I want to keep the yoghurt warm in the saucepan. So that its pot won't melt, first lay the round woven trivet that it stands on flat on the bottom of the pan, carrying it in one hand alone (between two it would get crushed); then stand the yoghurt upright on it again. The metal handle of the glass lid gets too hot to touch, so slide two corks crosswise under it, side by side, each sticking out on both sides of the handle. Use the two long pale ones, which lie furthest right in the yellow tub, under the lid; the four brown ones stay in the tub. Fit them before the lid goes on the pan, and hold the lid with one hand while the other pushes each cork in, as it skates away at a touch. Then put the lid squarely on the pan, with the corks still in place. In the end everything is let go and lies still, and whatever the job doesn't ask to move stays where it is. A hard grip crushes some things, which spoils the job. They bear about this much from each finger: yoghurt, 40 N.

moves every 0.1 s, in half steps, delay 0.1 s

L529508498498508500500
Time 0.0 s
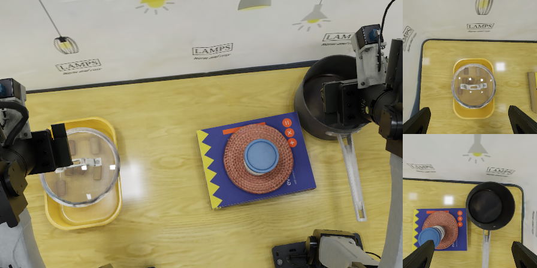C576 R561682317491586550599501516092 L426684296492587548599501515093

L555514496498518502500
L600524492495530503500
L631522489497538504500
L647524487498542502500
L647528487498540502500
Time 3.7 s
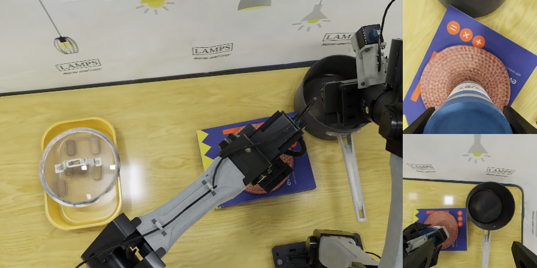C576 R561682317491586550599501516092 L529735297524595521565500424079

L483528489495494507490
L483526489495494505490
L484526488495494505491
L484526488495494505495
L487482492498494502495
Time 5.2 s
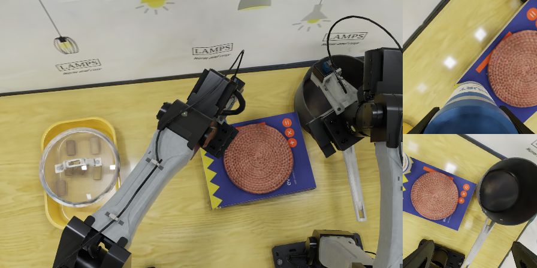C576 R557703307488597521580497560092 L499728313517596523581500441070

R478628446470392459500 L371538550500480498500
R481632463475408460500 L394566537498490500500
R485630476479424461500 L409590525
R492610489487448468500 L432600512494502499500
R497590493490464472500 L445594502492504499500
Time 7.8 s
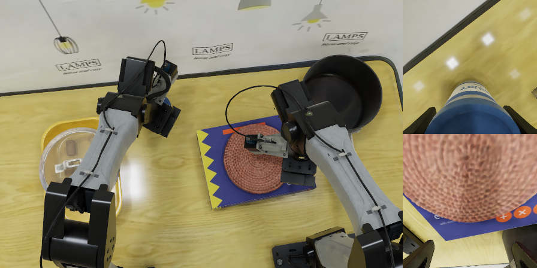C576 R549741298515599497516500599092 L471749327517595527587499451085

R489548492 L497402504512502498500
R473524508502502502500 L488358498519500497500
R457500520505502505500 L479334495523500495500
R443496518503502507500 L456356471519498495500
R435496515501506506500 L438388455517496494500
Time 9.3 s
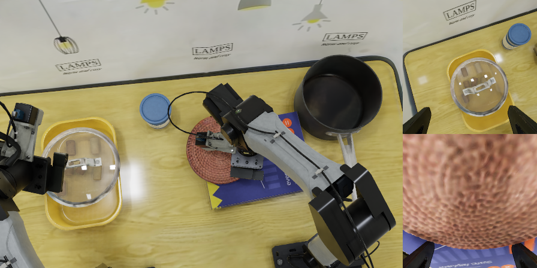C576 R524747303517598499514499599092 L421701292510585552598501480092

R459496506499506510500 L479474505515516492500
R469494506499506508500 L495480520515516496500
R483462504501506510500 L505478523512514498500
R493430505504506511500 L505478521512510500500
R479414489529506512495 L503478519510508499500
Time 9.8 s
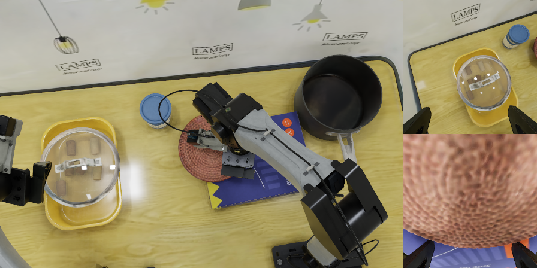C576 R521745302518598497516500599092 L417699289514582555597499477092

R463408476555506514495 L501480518508506497500
R443418459581510512490 L502484516508504499500
R442438455594518508490 L503492510
R440466457602526509490 L503496505
R438478465609532514490 L501496504
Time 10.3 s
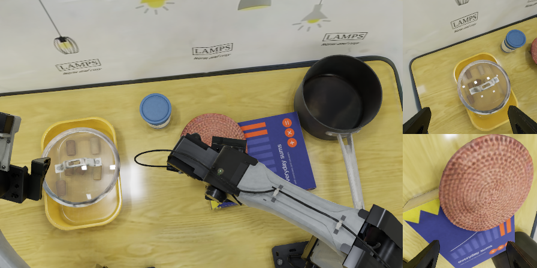C576 R506734290509591541511458590076 L417697291516580558597499475092

R428480469616534525490 L499498504
R413482471620532536490
R433506490607528532490
R445520506590524531490
R471528520565520526492
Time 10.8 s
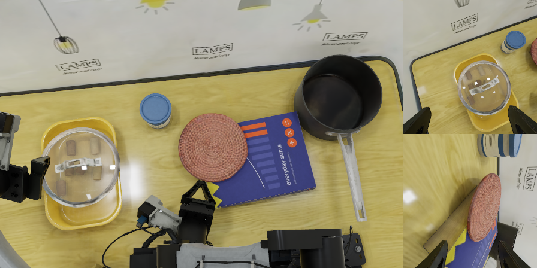C576 R494742280516549586516413546057 L417697291516580558597499475092

R486534524545516521495
R486514516529508520500
R482496512517504519500
R479482507512500518500
R479482505508498513500
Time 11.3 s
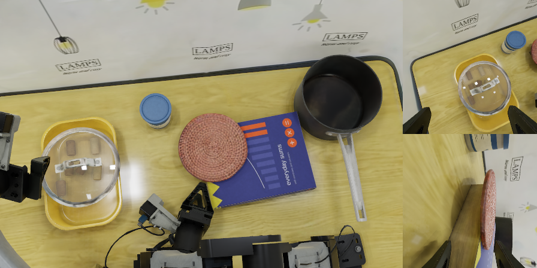C576 R495748282520534592523407529053 L417697291516580559597499475092

R483484506507498509500
R483486506505498507500
R487488504503498505500
R493492503
R497494504
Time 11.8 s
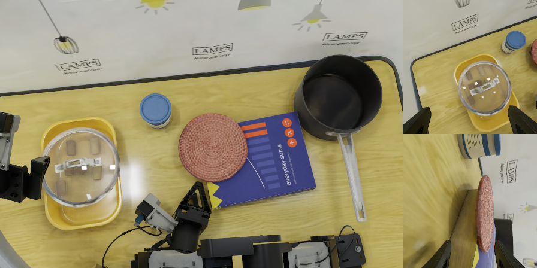C576 R493747283518532593526407527053 L417697291516580559597499475092

R498496502
hold
hold
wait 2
R497492518497502495500
R493486537493504491500
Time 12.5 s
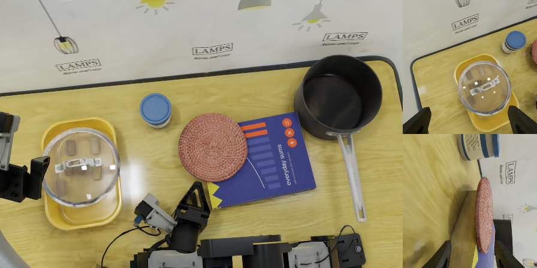C576 R492746283518532593525407527053 L417697291515580558597499475092

R507492550494502487500
R521498554496500485500
R529500549498496484500
R530502547499496482500
R522498531498496484474
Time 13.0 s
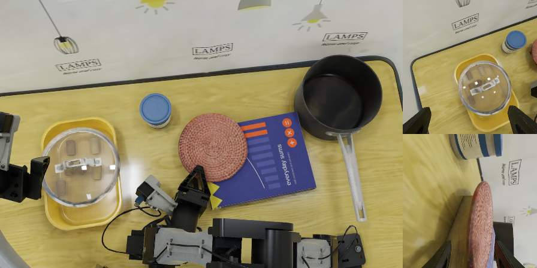C576 R494747293521534592525407528053 L417697291515580558597499475092

R516494516498496484474
R512494504500496488474
R512492504499496492485
R514488504501498494481
R516484504499500494486
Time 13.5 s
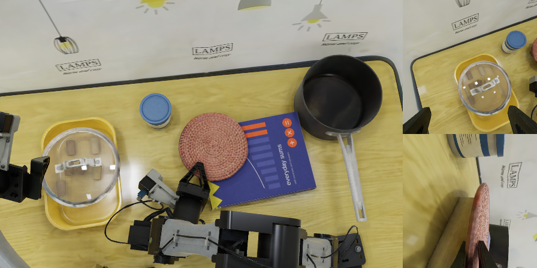C576 R495744296520529593516405526012 L417697291515580558597499475092

R507484505493504503490
R499490504486506510493
R499476504484506512494
R501460506484506510494
R517452507487504504494
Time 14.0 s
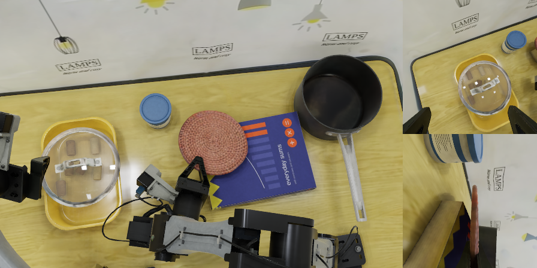C576 R494738298520528594517405525007 L417697291515580558597499475092

R535446509490502497494
R552426518490498497494
R567408526488494496494
R584408530481488493494
R594418532476482486494
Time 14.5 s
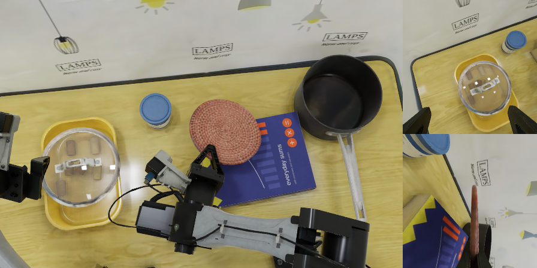C576 R502721302519534592525408529007 L417697291515580558597499475092

R605440529469474475494
R603454527466468471494
R599456531466464473494
R592452534467462479494
R590470531465458479494
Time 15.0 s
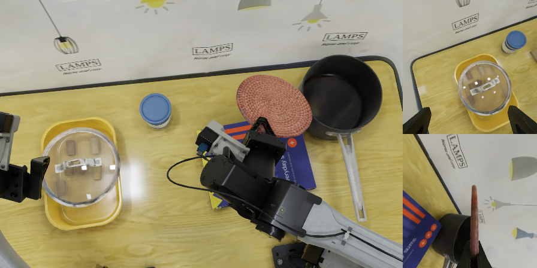C576 R528701310515546588524412542007 L417697291515580558597499475092

R584480530462456482494
R580500536460454484494
R572514545459450488494
R566518548463448493494
R564512550468448499494
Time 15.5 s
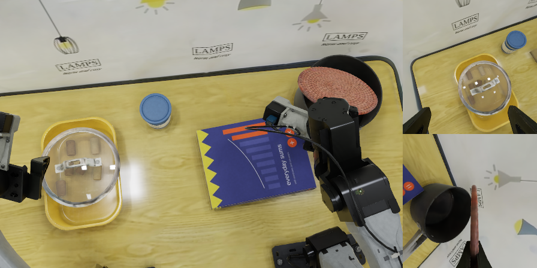C576 R557698319516564575515423562007 L417697291515580558597499475092

R544508543475452502494
R529504539483456504494
R498492526495462505494
R483490518501470506494
R474492510503478507494
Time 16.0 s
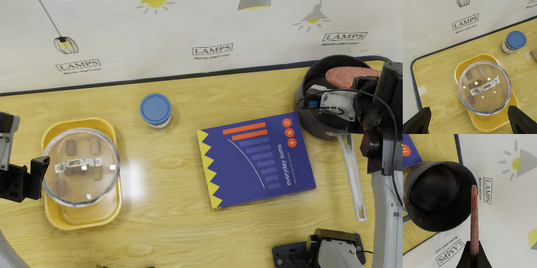C576 R571701325508576564504435576007 L417697291515580558597499475092

R478492509503484507494
R483494508503488507494
R483494508503490507494
R487496506503492505494
R491496505502496502494
